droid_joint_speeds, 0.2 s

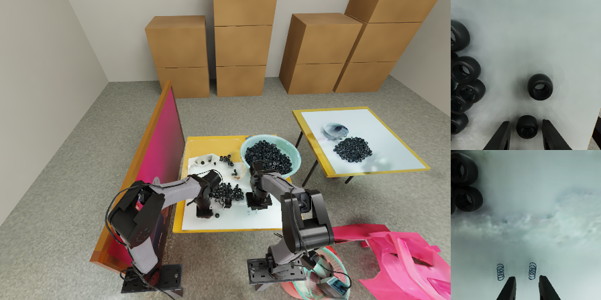R joints 7 86 49 -51 -2 5, 237 -190 36, 2 4 -100, 4 -100 -4, 24. L joints -39 101 60 -45 5 50, 232 28 18, -1 -10 -100, -100 0 1, 33. Camera -130 -35 831, 67 -4 -74, -6 -100 0

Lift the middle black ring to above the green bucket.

[-0.02, 0.01, 0.02, -0.02, -0.01, 0.00, 0.74, 0.00, 0.00, 0.00, 0.00, 0.00, 0.00, 0.63]
